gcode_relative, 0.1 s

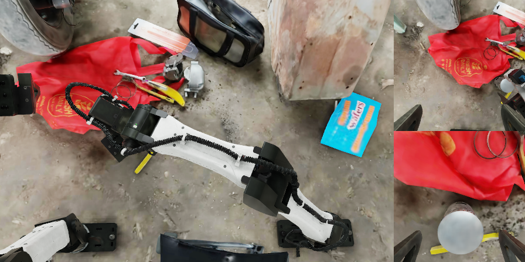R 258 172 79, 27 23 -93, 66 -75 1, 94. L 270 361 312, 49 3 -87, 3 -100 -1, 94. Camera 32 38 834, 29 -5 -96, -2 -100 4

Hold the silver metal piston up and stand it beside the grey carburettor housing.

T1 G91 G1 X-0.2 Y0.5 Z-5.0
